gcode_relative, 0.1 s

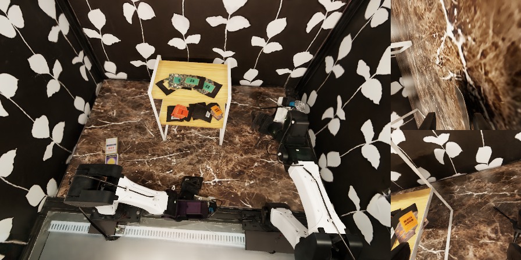R 348 -259 258, 88 23 -42, 6 -93 -37, 94. L 119 -5 51, 71 -28 -64, -61 21 -77, 34. Camera -117 -13 890, 52 2 -85, 6 -100 1

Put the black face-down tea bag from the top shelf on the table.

T2 G91 G1 X0.1 Y-0.3 Z0.1 A0.0 B0.0 C0.0 S35.0
